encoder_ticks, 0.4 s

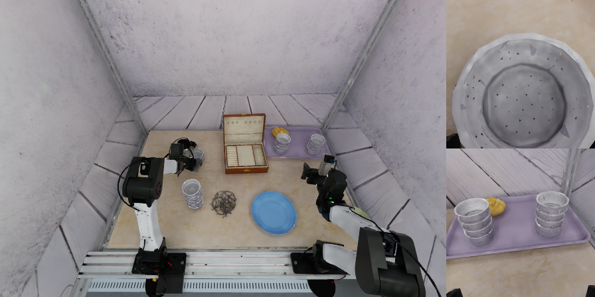R joints -8 67 19 32 -1 1, 354 -359 166, 95 -15 -28, -15 -99 0, 92. L joints -4 117 63 8 16 15, 489 225 31, 64 -31 -70, -43 -90 0, 92. Camera -121 50 851, 65 1 -76, 0 -100 -1
1951,2807,2259,2417,2040,2056,92,2001,3383,2762,2138,2228,2222,92

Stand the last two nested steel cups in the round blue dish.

1951,2807,2259,2417,2040,2056,92,1988,3410,2798,2157,2215,2200,92
